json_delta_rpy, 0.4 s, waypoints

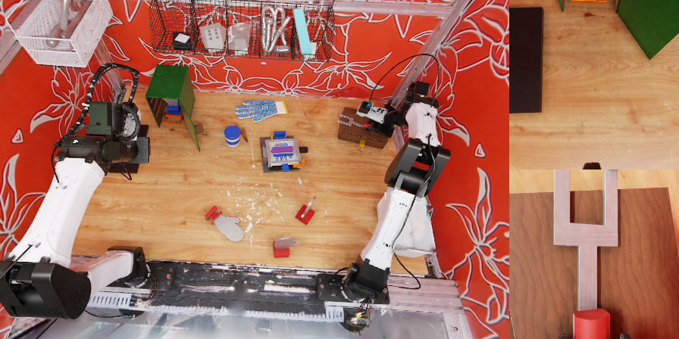R 560 -421 72, 44 32 -84, 88 -35 33, 30. L 297 310 217, 57 1 -82, 2 -100 0, 0. Camera -118 -13 857, 50 1 -86, 6 -100 2

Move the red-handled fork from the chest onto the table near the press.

{"right": {"position": {"x": -0.4, "y": -2.7, "z": -5.7}, "rotation": {"roll": 0.0, "pitch": 0.9, "yaw": -0.2}, "grip": 0.08}, "left": {"position": {"x": -2.4, "y": 0.4, "z": -0.5}, "rotation": {"roll": 0.0, "pitch": -0.3, "yaw": -0.2}}}
